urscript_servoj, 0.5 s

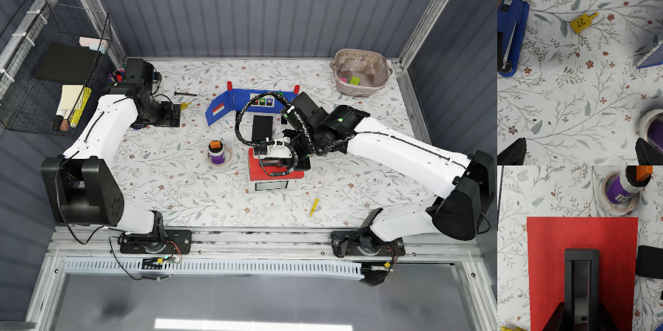R joints 49 77 65 -53 -10 -46, 185 -46 162, 14 45 -88, 98 8 20, 23. L joints -1 80 67 -52 1 0, 330 297 153, 42 -1 -91, -3 -100 0, 90. Camera -196 23 840, 47 2 -88, 1 -100 -1
servoj([0.8596, 1.3454, 1.1393, -0.9184, -0.1734, -0.8015]) # right
rq_move(189) # right
servoj([-0.0240, 1.3958, 1.1640, -0.8999, 0.0104, 0.0042]) # left
rq_move(2) # left

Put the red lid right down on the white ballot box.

servoj([0.8469, 1.4433, 1.2152, -0.9296, -0.1883, -0.8019]) # right
rq_move(255) # right
rq_move(0) # left
